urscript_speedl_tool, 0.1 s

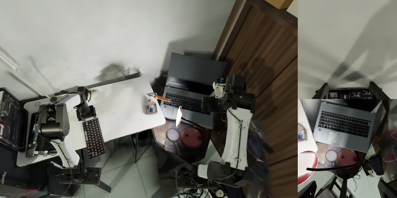R 315 647 410, -1 89 47, 100 3 -3, 95. L -374 934 494, -1 100 2, 93 1 36, 62. Camera 948, 1 82 57, 100 -1 0

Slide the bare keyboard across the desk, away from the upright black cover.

speedl(in_tool([0.000, 0.000, 0.000, 0.00, 0.00, 0.00]), a=5) # right
rq_move(0) # right
speedl(in_tool([0.064, -0.001, -0.074, -0.01, 0.06, -0.05]), a=5) # left
rq_move(90) # left
